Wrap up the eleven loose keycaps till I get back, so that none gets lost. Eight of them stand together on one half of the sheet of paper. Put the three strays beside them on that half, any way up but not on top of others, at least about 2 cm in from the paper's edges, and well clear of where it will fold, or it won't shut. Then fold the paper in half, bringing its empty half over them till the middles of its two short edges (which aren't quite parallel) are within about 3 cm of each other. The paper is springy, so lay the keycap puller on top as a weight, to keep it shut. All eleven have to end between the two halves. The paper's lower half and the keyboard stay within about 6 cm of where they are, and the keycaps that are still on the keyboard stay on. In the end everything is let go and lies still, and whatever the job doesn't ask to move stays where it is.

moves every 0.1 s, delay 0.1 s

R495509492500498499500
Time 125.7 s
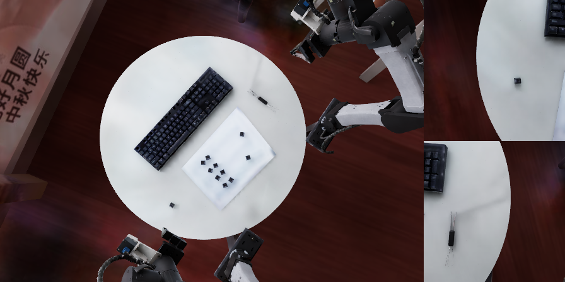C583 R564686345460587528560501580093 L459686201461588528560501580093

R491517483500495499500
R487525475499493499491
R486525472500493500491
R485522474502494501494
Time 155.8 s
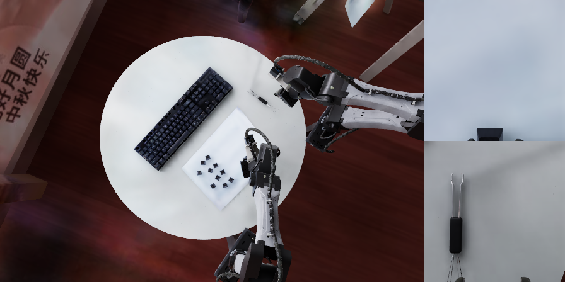C583 R561740324464589528563501578038 L534758261490594534597501525027

L500500501501501499473
L501500500500501499473
L501500500500500499485
L501499500500500499485
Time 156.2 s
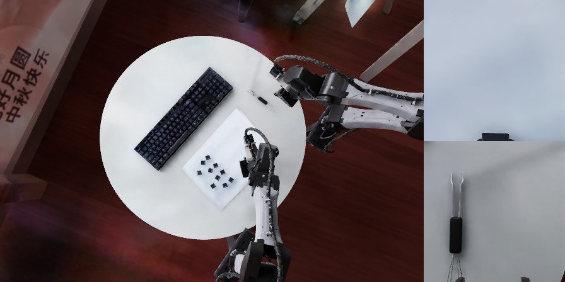C583 R561740324464589528563501578038 L534758261490594534597501525015

L501499500500500500485
hold
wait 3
L500487500
L500474500
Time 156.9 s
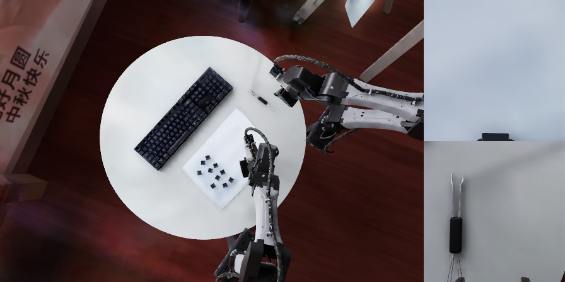C583 R561740324464589528563501578038 L534758261491594534597501525015

L486462494
L473451489
L462460483
L459475479
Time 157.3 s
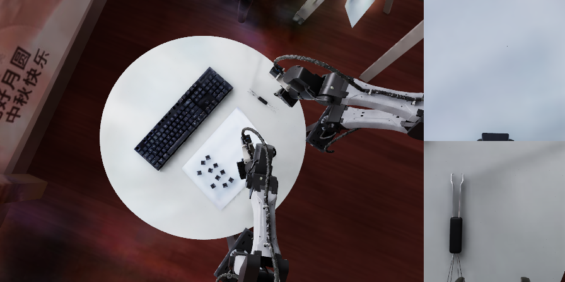C583 R561740324464589528563501578038 L531752260491594533597501525015

L462491476499504500490
L476502479497505500490
L476501481498505500490
L474497483500505500490
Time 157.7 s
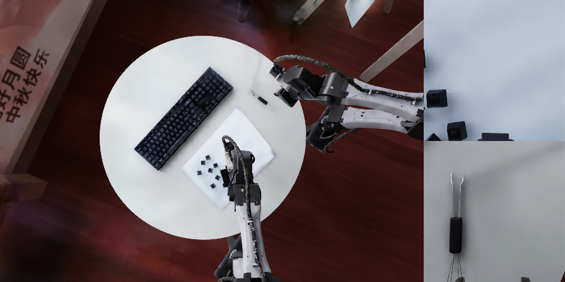C583 R561740324464589528563501578038 L516746254489594533596501528015

L467495481501505499490
L474494486502503500490
L476496487502505500490
L475498485502506500490
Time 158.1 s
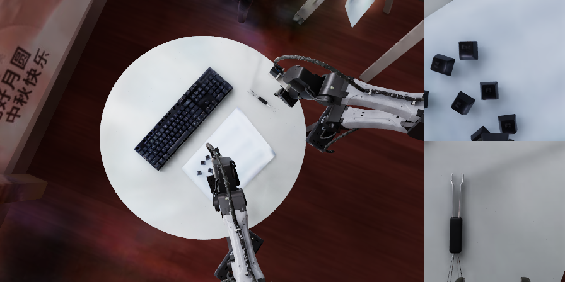C583 R561740324464589528563501578038 L505746248489594532596501529015

L471499483502505499490
L476497488502504500490
L486504494503505500490
L493511498503506500490
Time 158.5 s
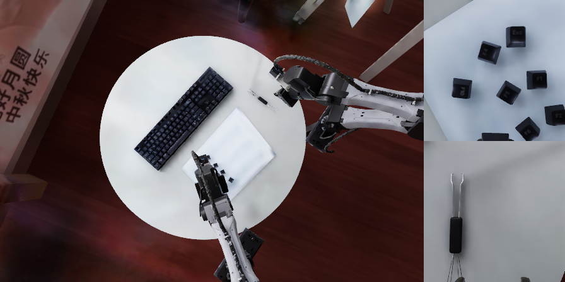C583 R561740324464589528563501578038 L495747243490594531596501528015

L494515498503505500490
L494512500503503500490
L496511504503503500490
L499511505503502500490
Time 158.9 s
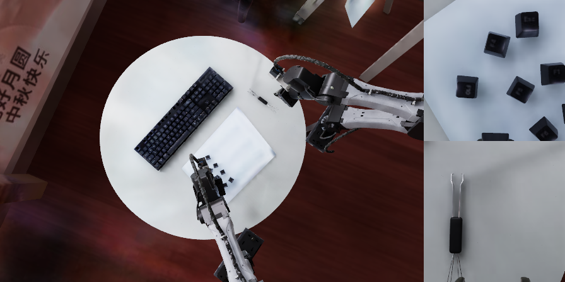C583 R561740324464589528563501578038 L494751241491594532597500525015

L500511504502502500490
L500509504
L500508504
L500508504
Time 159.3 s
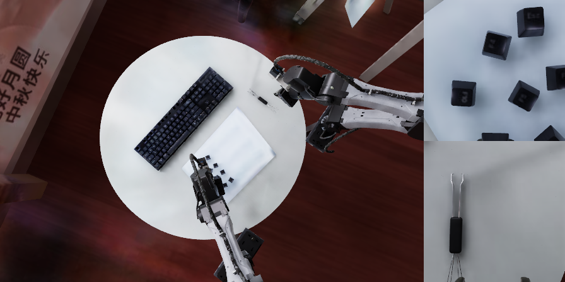C583 R561740324464589528563501578038 L494754241492594532597500524015

L500509502
L501509502
L501506503
L500503503
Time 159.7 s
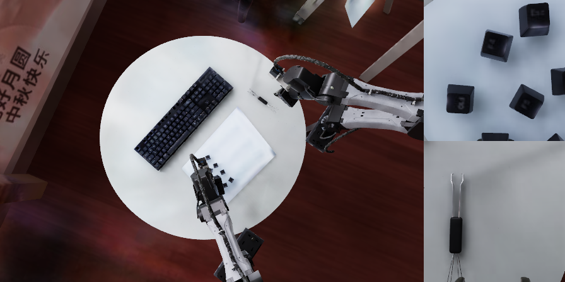C583 R561740324464589528563501578038 L494757241491594533597501524015

L500501503
L501501502
L501501502502501499514
L501501501502501499512
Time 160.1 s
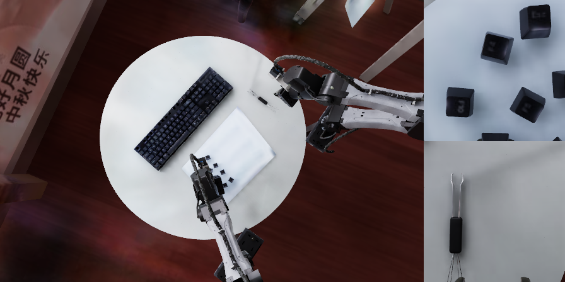C583 R561740324464589528563501578038 L494757242491594533597501524016

L501501501501500499510
hold
hold
hold
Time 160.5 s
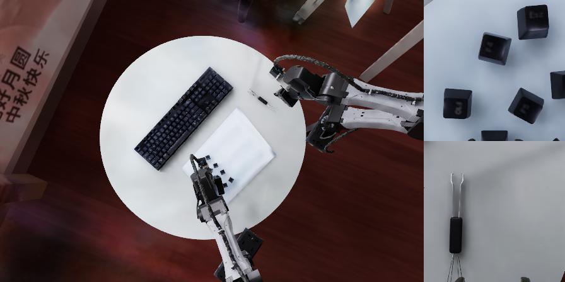C583 R561740324464589528563501578038 L494758242492594534597500523026

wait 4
L500491500
L500482500
L500470500
L499459502
L509455512502497501500
L521458519501494501500
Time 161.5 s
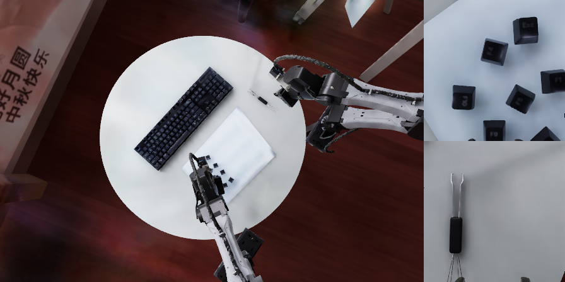C583 R561740324464589528563501578038 L493751243492594534597499524026

L531474524500492501500
L534487525499490501500
L529498523498487501500
L525502524498486501500
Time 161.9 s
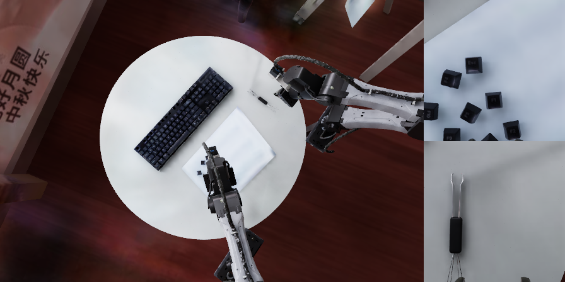C583 R561740324464589528563501578038 L504743252492593536597498525026

L525500527500486502500
L525498530501486502500
L525497531502486503500
L525498531501486503500
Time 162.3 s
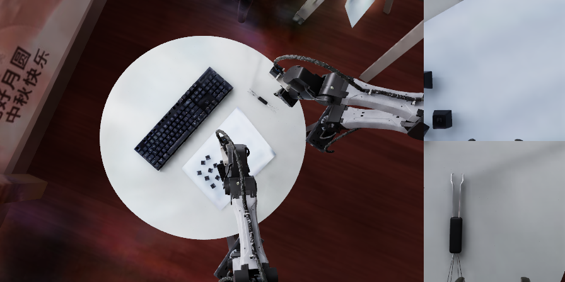C583 R561740324464589528563501578038 L515746261489594533594499534026

L525499529501487503500
L525499529501487503500
L525500528501487503500
L525500527501487503500
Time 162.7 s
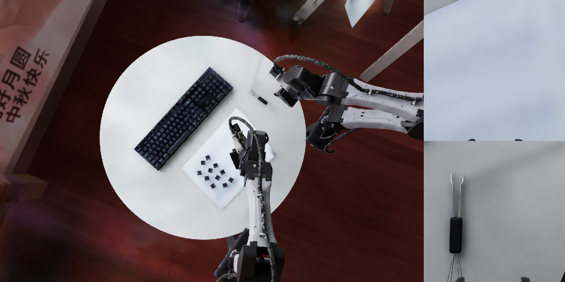C583 R561740324464589528563501578038 L524747270487593533591499541026

L524503527500487503500
L521505524500488504500
L517506520499489504500
L512505514499490504500
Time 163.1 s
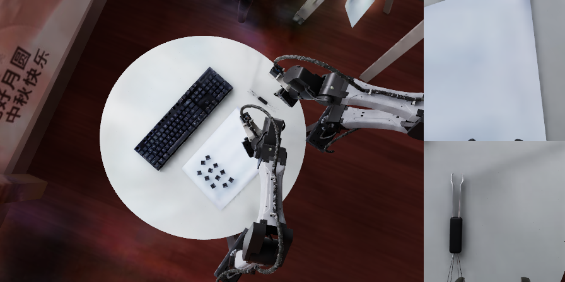C583 R561740324464589528563501578038 L535749280484593533587498549026

L506502508499492504500
L503502506500494504500
L502502505500495504500
L502503506500495504500
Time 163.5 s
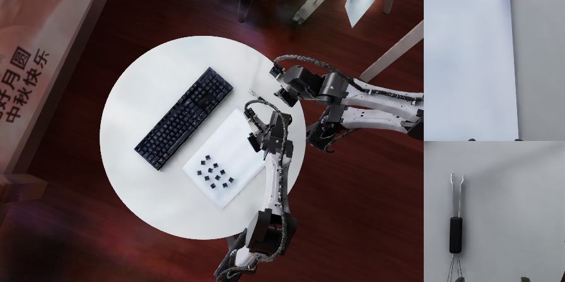C583 R561740324464589528563501578038 L539752285482593532584498555026

L503504506499496504500
L502503505499497504500
L502503505499497505500
L502502504500497505500
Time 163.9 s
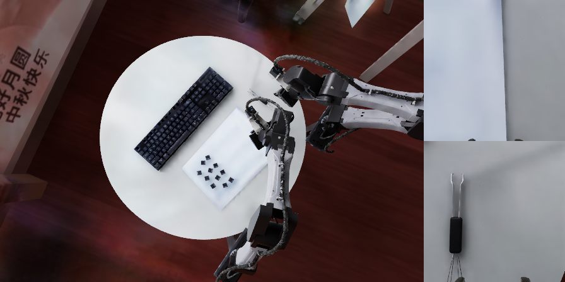C583 R561740324464589528563501578038 L541754288481593531582498557026

L502502504500497505500
L500501502500498504500
L498499501500498504500
L497497500500498504500
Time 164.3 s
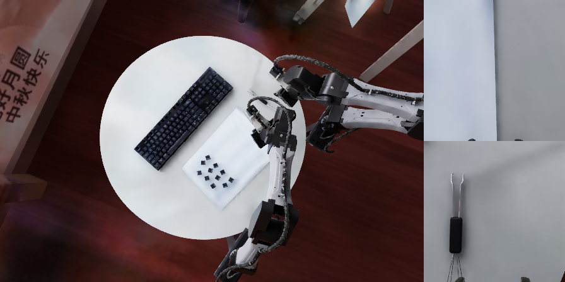C583 R561740324464589528563501578038 L542755289480593531581498558026

L497497500500498504500
L497497500500499504500
L497497500500499504500
L498498499499499504500
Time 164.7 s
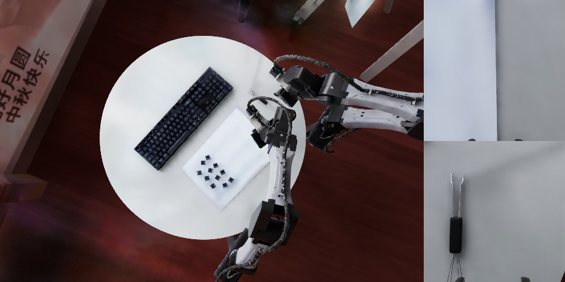C583 R561740324464589528563501578038 L542755289479593531581499559026

hold
hold
L499501498
hold
